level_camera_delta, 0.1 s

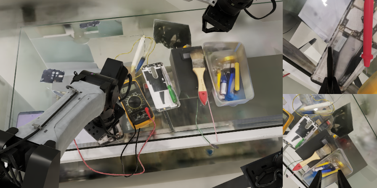R 171 527 445, -22 96 20, 48 -7 87, 28. L -104 704 228, -9 100 0, 66 6 75, 9. Camera 740, 0 90 43, 100 0 0

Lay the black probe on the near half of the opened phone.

R500500500500500500499 L506481505505502497494
